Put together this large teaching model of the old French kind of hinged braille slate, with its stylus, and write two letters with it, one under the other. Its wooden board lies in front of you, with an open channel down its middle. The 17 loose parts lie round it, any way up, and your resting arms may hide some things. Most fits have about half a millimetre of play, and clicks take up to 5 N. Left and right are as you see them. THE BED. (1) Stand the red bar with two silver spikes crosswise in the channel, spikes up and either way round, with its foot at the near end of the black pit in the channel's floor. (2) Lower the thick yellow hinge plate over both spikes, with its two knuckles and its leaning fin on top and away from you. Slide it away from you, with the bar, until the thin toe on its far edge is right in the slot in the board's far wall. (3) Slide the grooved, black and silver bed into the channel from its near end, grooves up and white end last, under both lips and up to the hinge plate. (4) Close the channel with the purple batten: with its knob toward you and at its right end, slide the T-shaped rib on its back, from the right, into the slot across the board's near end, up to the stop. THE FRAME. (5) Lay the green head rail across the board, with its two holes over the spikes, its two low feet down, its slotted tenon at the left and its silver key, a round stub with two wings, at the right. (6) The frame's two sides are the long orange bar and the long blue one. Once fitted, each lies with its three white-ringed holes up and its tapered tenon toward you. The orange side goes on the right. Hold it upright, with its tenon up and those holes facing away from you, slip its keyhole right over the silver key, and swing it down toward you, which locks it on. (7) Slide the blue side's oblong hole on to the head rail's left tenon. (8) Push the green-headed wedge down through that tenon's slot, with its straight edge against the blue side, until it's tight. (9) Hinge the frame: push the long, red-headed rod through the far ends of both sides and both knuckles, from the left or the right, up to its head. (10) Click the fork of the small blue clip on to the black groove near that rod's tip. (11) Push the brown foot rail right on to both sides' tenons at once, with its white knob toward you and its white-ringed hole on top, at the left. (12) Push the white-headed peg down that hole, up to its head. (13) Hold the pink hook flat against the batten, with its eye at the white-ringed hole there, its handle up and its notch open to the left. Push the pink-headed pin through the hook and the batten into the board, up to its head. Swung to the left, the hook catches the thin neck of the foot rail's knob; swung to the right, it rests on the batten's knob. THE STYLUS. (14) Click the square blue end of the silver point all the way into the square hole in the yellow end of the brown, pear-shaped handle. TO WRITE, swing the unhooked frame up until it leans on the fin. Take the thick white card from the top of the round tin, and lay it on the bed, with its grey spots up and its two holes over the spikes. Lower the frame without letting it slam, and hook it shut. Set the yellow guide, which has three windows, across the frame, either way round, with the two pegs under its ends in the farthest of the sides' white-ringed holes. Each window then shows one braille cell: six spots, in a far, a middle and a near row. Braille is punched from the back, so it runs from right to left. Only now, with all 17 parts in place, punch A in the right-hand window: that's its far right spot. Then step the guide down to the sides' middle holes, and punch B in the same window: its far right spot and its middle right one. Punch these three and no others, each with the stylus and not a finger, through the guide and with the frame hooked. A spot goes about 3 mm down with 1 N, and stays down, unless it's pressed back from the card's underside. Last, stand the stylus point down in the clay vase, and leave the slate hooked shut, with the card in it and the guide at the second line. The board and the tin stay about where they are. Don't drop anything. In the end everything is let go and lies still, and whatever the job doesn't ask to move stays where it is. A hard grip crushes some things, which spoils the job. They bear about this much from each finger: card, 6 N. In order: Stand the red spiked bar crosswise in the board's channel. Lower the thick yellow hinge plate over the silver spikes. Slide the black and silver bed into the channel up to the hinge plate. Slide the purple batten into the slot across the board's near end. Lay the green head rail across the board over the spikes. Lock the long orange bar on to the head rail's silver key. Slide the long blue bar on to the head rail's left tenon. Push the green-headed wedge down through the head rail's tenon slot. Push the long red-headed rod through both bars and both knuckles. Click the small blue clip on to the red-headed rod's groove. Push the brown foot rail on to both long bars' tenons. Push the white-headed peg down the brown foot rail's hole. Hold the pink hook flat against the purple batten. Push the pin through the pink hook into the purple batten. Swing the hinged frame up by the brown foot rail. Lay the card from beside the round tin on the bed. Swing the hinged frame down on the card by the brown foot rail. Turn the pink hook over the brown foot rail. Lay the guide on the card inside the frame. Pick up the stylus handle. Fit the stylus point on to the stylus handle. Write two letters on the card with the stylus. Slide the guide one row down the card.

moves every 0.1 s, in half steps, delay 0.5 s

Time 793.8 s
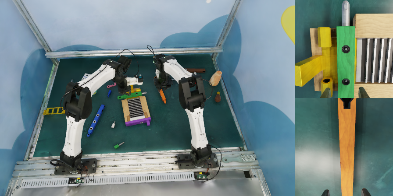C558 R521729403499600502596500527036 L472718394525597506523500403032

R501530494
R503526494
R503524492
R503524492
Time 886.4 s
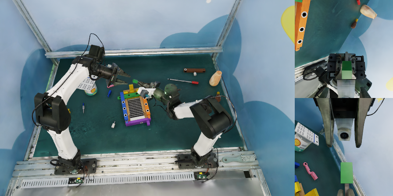C558 R486683386418496557540425553004 L475676385586551503542426554034

R500510498 L527522507
R500510498 L525522509
R500510498 L521518512
R500510498 L517522512
R500510498 L511522513
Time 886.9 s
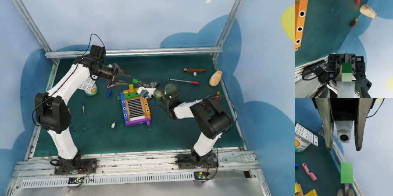C558 R486682386418495556540425552004 L477677385586550503541426553034

R500510498 L510526513
R500510498 L510528515
R500510498 L510530515
R500510498 L510530513
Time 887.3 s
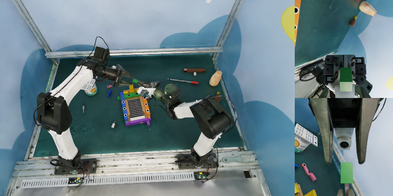C558 R486682386418495556540425552004 L481678384587548502540425553034

R500510498 L508532515
R502510498 L504532516498496504500
R502508498 L500530516498496504500
R500508498 L500532514498496504500
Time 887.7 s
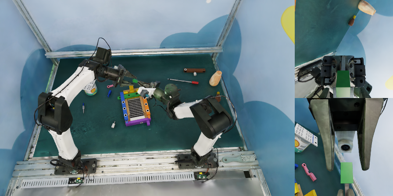C558 R486682386418495556540425552004 L484678384588548502540425553034

R500506498 L498532514497496506500
R500506498 L497530512497496506500
R502504498 L497528512497496506500
R502504498 L497528512497496506500
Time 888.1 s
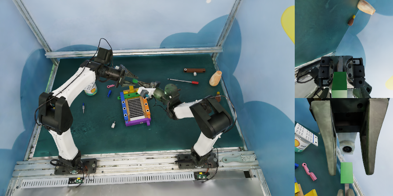C558 R486683386418495557540425552004 L485678384588547502539424552034

R500504498 L497528512497496506500
R500504498 L497530512497496506500
R500504498 L499528512496496504500
R500504498 L499524510
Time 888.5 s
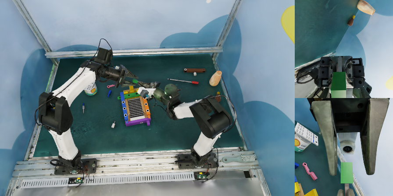C558 R486683386418495557540425552004 L485678384588547502539424552034

R500504498 L499522508
R502504498 L499520508
R502504498 L499522508
L499520508
L499520508
L499520508
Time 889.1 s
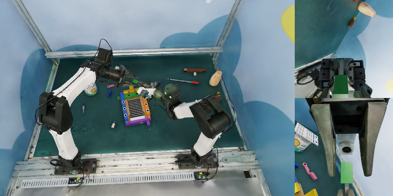C558 R486683386418495557540425552004 L485679385588548503539425553034

L499520508
L499520508
L499518506
L500512504
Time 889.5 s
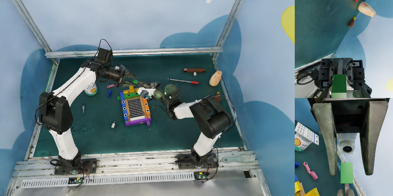C558 R486683386418496557540425553004 L485679385588548503539425553034

L500504502
hold
L500500502502500500492
L500500502502500500492
L500500502500500500484
L498500500500500500484
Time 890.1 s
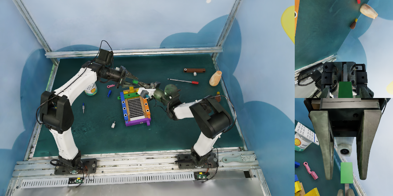C558 R486684386418496557540425553004 L485682385587549503540426554034

L500500500500500500486
L500500500500500500490
L500500500500500500491
L498500500500500500495
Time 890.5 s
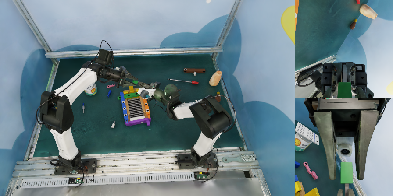C558 R486684386418496557540425553004 L485682386587549503540426554024

L500500500500500500495
L500500500500500500495
hold
hold
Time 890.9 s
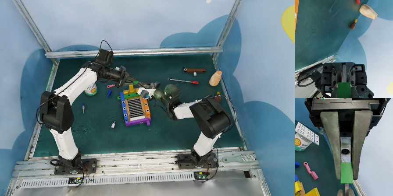C558 R486684386418496557540425553004 L485682386587549503540426554013

hold
R502502504498502498514
R505504506498502498512
R505504506498502498509
R505504506
R508494501500502500500
R514484496502502502500
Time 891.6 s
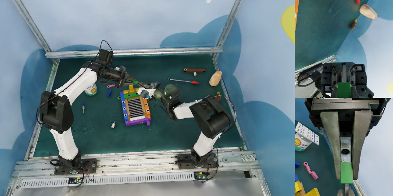C558 R486684386418496557540425553005 L485682386587549503540426554013

R523484487
R530486479
R534490476
R531496474498500502500
R506520479481502508500 L498506502509504505490
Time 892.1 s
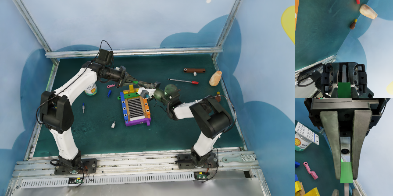C558 R486684386418496557540425553015 L485682386587549503540426554013

R480540482465506514500 L497512506517508510490
R445558492445516526500 L489530513535518524490
R419572497428526536500 L484542520552528536490
R413588494416540544500 L476548521566542547490
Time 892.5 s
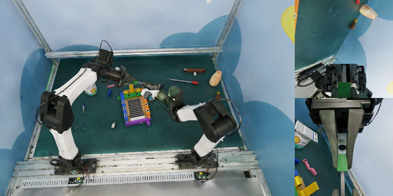C558 R491683383419496559542425552015 L485682386587549503540426554013

R417584493415552548500 L468552518575552556490
R434580481423560549500 L459554513573564560490
R447582474429564546500 L453554509572570564490
R472562479448558538500 L448552504566578565490
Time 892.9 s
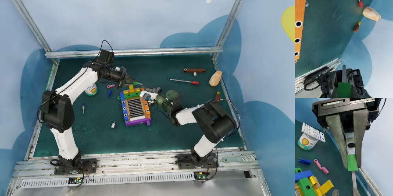C558 R487690379420502560547439564015 L484685387584554504546425547013

R487542487463550530500 L443548498560584566490
R508524501478536519500 L439540497551590565490
R517518506487524510500 L437534495546594565490
R513512507494514503500 L433530491535598564490
